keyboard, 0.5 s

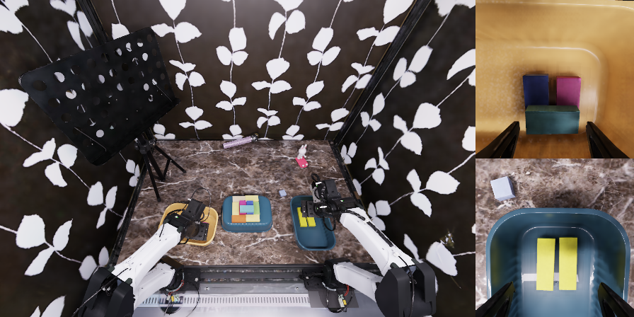R 339 804 351, -3 93 36, 100 3 1, 85. L -164 856 273, 5 97 23, 99 -1 -16, 74. Camera 899, 1 78 62, 100 -2 0

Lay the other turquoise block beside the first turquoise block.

L> f6 k1 j1
